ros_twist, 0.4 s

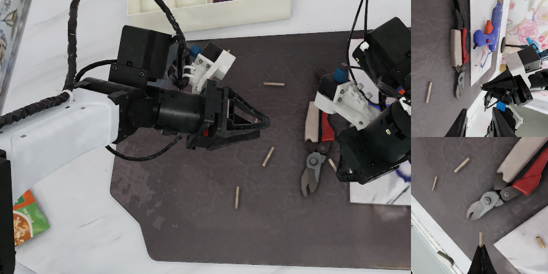R 236 -47 63, -16 47 -87, 49 -73 -48, 3. L 290 74 103, 0 -90 -44, 0 -44 90, 29. Camera 10 11 719, 39 20 -90, 7 -98 -18

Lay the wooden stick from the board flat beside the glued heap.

right_twist: {linear: {x: -0.001, y: 0.074, z: 0.012}, angular: {x: 0.41, y: 0.29, z: -0.52}}
right_gripper: {position: 0.000}
left_twist: {linear: {x: 0.000, y: 0.000, z: -0.001}, angular: {x: 0.00, y: 0.00, z: 0.00}}
left_gripper: {position: 0.028}
